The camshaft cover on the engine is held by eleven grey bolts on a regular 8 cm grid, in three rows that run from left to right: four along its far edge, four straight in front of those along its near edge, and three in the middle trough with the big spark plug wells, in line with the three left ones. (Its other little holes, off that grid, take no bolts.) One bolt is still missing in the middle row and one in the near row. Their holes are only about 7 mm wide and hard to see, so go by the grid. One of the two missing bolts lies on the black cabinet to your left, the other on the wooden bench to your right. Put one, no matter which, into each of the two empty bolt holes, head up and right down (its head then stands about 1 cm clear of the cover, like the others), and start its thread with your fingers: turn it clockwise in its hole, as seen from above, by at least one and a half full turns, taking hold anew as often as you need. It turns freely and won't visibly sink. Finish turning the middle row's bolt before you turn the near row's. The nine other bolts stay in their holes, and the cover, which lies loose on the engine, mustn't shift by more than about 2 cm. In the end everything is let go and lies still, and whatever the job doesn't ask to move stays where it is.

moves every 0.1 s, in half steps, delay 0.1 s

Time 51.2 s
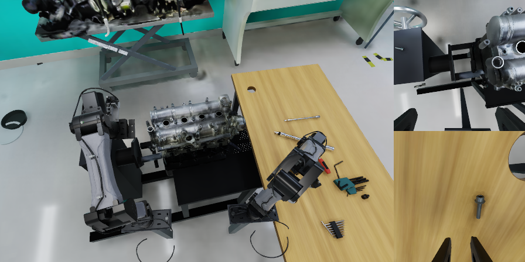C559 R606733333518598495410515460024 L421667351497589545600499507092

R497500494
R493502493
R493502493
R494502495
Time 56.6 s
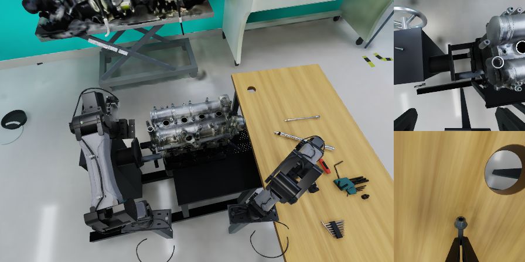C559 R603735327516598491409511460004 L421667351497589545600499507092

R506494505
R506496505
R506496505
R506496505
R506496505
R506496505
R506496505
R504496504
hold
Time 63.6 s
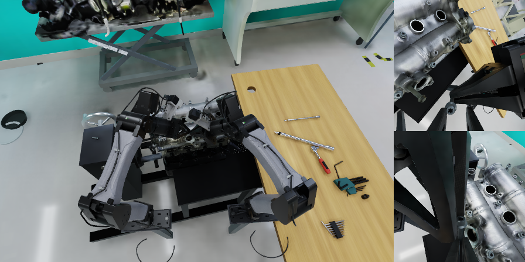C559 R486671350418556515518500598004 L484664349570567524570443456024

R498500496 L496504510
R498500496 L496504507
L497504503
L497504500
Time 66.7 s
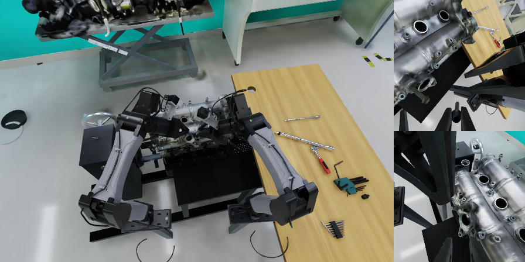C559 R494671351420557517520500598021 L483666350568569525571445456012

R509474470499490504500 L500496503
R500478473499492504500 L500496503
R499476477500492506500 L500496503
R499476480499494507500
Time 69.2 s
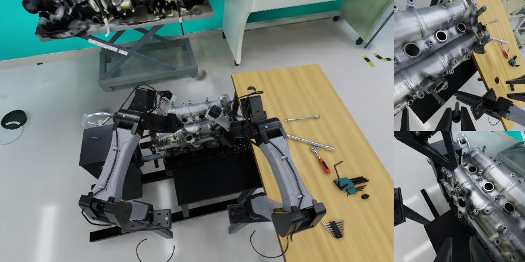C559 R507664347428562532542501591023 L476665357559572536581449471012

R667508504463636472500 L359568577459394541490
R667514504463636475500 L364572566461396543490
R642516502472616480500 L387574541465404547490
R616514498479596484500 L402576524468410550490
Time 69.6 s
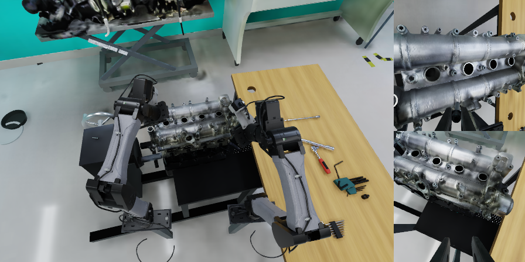C559 R528661348464575556586503551026 L461672371528585544591462516012

R578514498487564488500 L422574508471422552490
R552510499492542490500 L440568497476430554490
R533508503495526493500 L451554491482444549490
R524506503497516494500 L451540488486454545490
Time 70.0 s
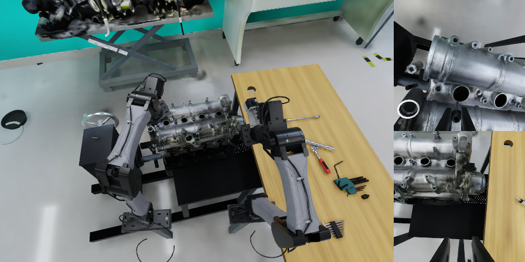C559 R537662347483580558597502525026 L454682376498593537586483549012

R519504503498512493500 L454524485492466533490
R517504505500512494500 L460514485493476526490
R512504505498508496500 L467510483492482520490
R507504504 L472512483491486519490
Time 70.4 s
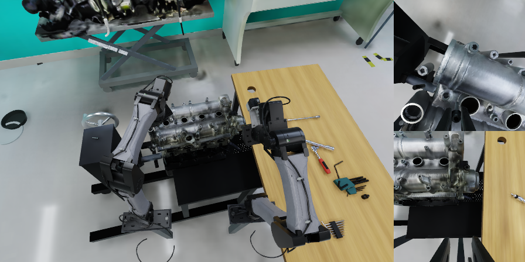C559 R539662347487580559598501520026 L451685376485592535580491559012

R502504504 L475512483492490517490
L477512484492490517490
L479512484492492515490
L484512488492494512490
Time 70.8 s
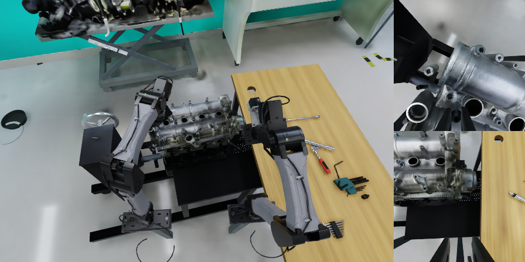C559 R540663348489581558598500519026 L450685376481592534579494562012

L488508492495496509490
L494504495
hold
hold
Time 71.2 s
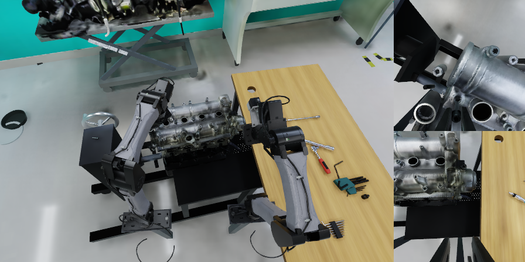C559 R540663348489581558598500519026 L448686374475592531577499564012

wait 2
L501502499
L500502497
L500506497
L500510500497500500490
L501510501
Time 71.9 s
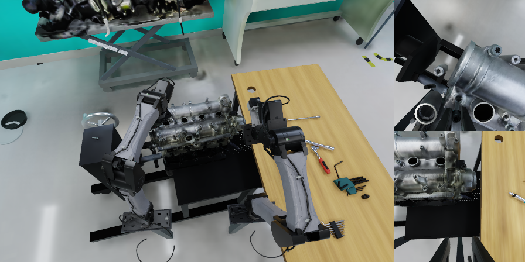C559 R540663348489581558598500519027 L448687374475592530577500564012

L502510504497500500490
L503514506
L503518506496500502490
L502520504
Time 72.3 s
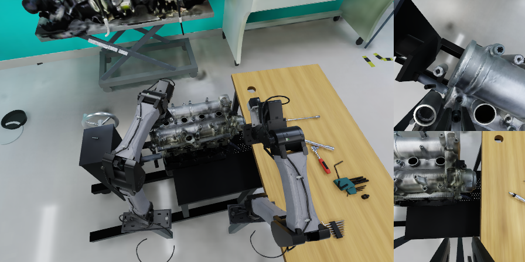C559 R540663348489581558598500519027 L448688374475592529577501564012

L502520504
L502524504
L500530503
L499530501
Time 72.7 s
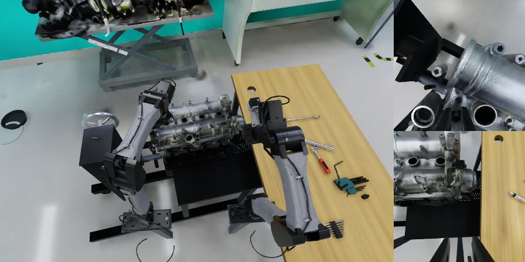C559 R540663348489581558598500519027 L448688374474592529577502563012

L500530503
L500530503494500497490
L500530503494500497490
L501530501494500497490
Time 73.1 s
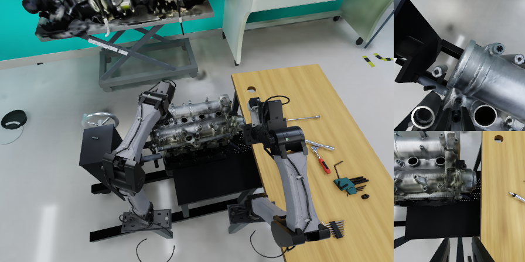C559 R540663348489581558598500519027 L448689374473591530577501563012

L500530500493500499490
L500518500494500497490
L500510500
L503504500
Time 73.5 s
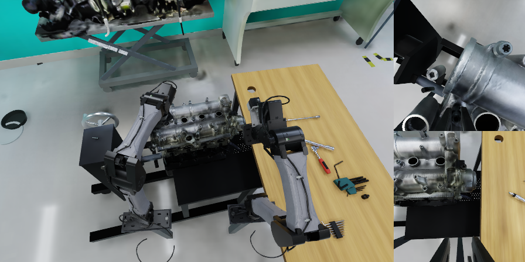C559 R540663348489581558598500519027 L448692375473592529577503563012

L504502498
L504502498
L503502500500500497514
L503502500500500497510
L501500499500500497508
hold
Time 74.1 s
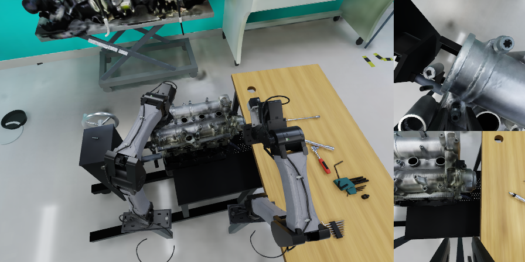C559 R540663348489581558598500519027 L449693374475593528578502563022

L496496502
L496496502
L496494502504484496500
L497492500505468488500
L500490500508446480500
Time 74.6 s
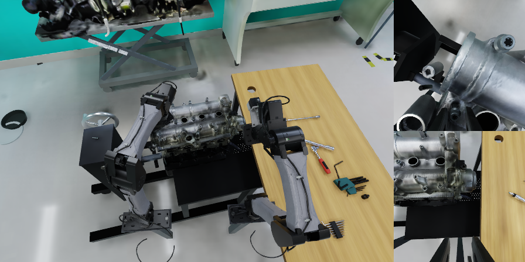C559 R540663348489581558598500519027 L449693374475593527576501565022

L504488498509432476500
L507488498510420471500
L508490494509414470500
L507492493506410470500
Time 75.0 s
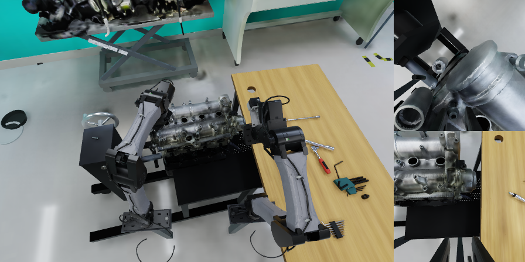C559 R540663348489581558598500519027 L449692375478595524553491584022

L505494491504406469500
L504496490504410471500
L502498489502412474500
L501498490499426480500
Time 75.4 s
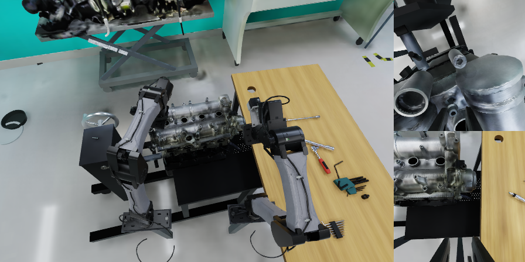C559 R540663348489581558598500519027 L450692375483597519512483598022

L500498492498438485500
L500498492498458487500
L500496492500472492500
L500496492498482496500
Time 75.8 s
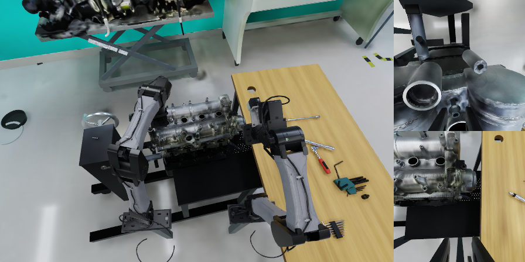C559 R540663348489581558598500519027 L450693375486598515483483597022

L501496493497490497500
L501496493497494497500
L501494493
L501494493
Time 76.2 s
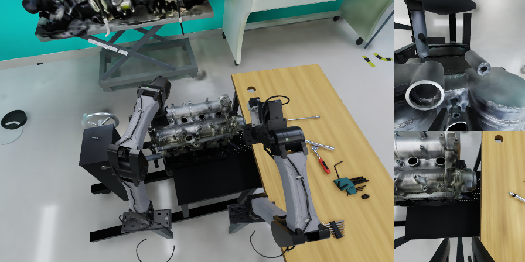C559 R540663348489581558598500519027 L450693375487598515479483596022

L500494494
L500496497
hold
hold
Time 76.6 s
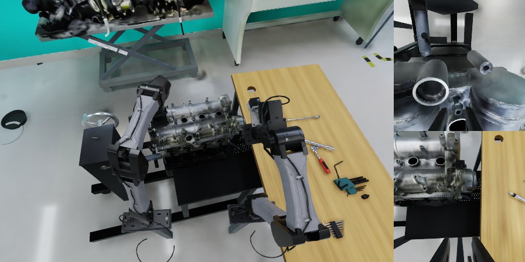C559 R540663348489581558598500519027 L450692374487598514477484596022

hold
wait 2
L499500501
L496500502
L497500500501500501486
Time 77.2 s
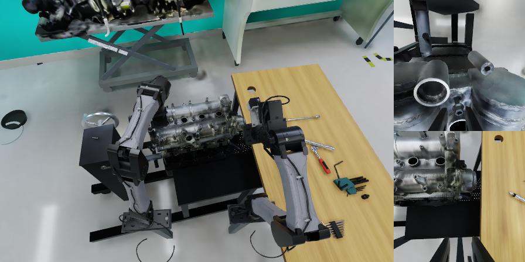C559 R540663348489581558598500519027 L450692374487598513477484596022

L499500501501500501486
L500500500501500501493
hold
hold
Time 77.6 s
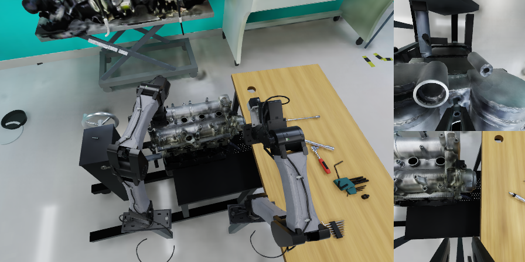C559 R540663348489581558598500519027 L450692374487598513477484596011

hold
L500502500497516503505
L500504500496532504500
L500504500491574510500
L500504500485612516500
L500504500481638521500
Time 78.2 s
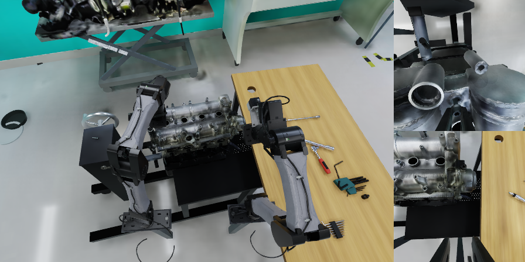C559 R540663348489581558598500519027 L450692374487598513494486599011

L500504500480652522500
L499504501478660524500
L499504501478664524500
L499504501478666524500
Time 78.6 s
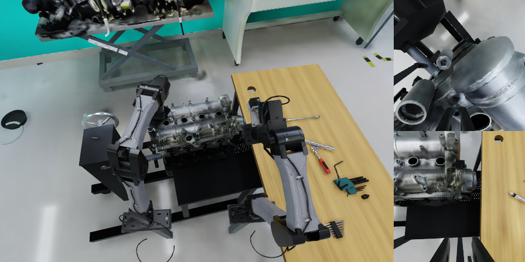C559 R540663348489581558598500519027 L450692374487598513558497581011

L500504503478668524500
L500504503478668524500
L502504504478668524500
L502506504477668525500
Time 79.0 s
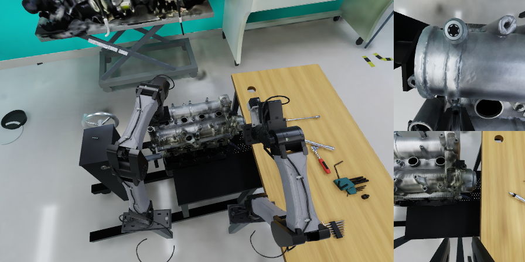C559 R540663348489581558598500519027 L449692373487598513598511518010

L502506504477668525500
L503506506477668525500
L503506506476668524500
L503506506476668524500
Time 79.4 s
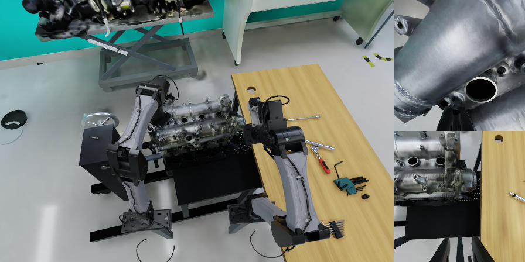C559 R540663348489581558598500519027 L449692373486598513581519444009

L503506506476668524500
L503508506476668524500
L503508506476668524500
L503508503476668524500
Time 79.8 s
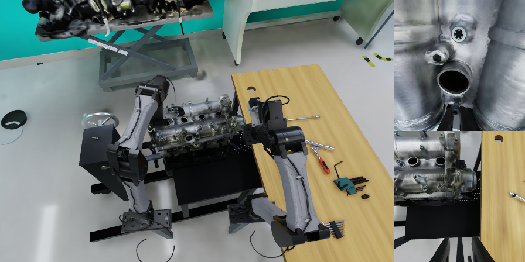C559 R540663348489581558598500519027 L448691373486598514517516403009

L503508503476668524500
L504508501481624518514
L504508501486580512513
L503508500492544506508
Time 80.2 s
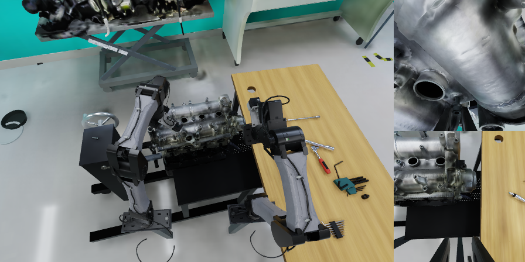C559 R540663348489581558598500519027 L448691374486598515451506413018

L503508500494526503500
L503508500496516502500
L506508500496512502500
L503506500499490499500
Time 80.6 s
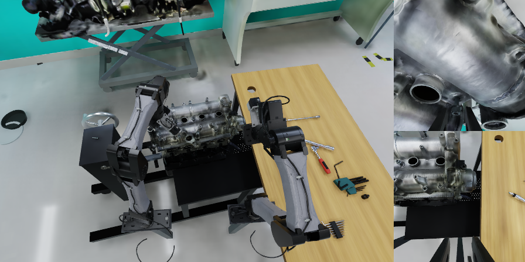C559 R540663348489581558598500519027 L448691374486598515440503420022

L503504500503470494500
L503502500509426490500
L503500500516388482500
L501500499519362479500
